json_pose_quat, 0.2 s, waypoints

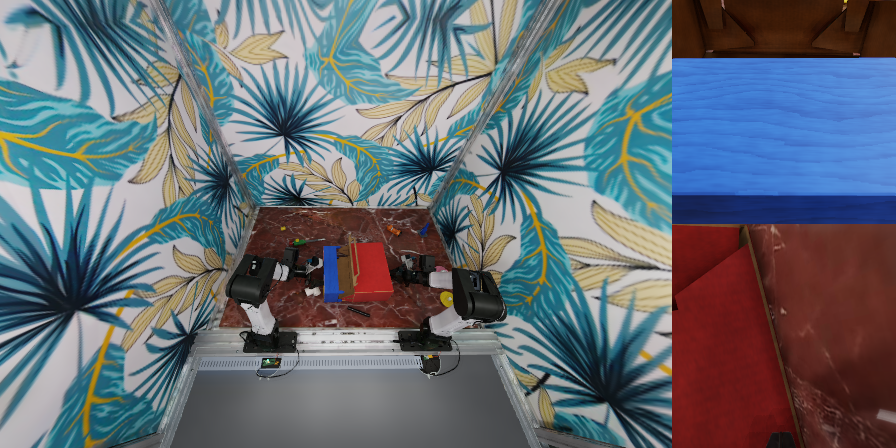R 280 -211 29, 39 73 -56, -24 -51 -83, 0. L 264 97 62, 4 -95 -30, -100 -5 2, 87. Camera -105 62 890, 63 -2 -78, -1 -100 2
{"right": {"position": [0.280, -0.211, 0.029], "rotation": [0.453, -0.859, 0.205, -0.120], "gripper": 0.000}, "left": {"position": [0.264, 0.097, 0.062], "rotation": [0.413, 0.590, -0.551, 0.421], "gripper": 0.087}}

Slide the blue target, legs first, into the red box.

{"right": {"position": [0.274, -0.204, 0.019], "rotation": [0.449, -0.860, 0.215, -0.111]}, "left": {"position": [0.268, 0.091, 0.063], "rotation": [0.411, 0.581, -0.553, 0.433], "gripper": 0.046}}
